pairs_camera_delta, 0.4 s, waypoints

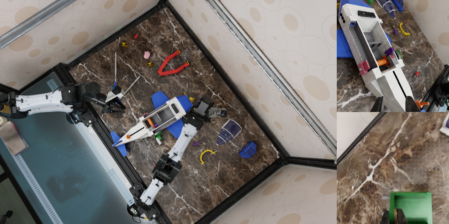R 221 -22 1274, 49 -23 84, 0 97 26, 8. L -221 -13 1158, 83 40 39, -2 72 -69, 24. Camera 1346, 0 -15 -99

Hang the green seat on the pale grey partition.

R: position x=-26 y=-28 z=-152 rotation rx=+2.7 ry=+5.1 rz=-15.6 grip=-8 | L: position x=+0 y=+0 z=+0 rotation rx=+0.0 ry=+0.0 rz=-0.1 grip=-1
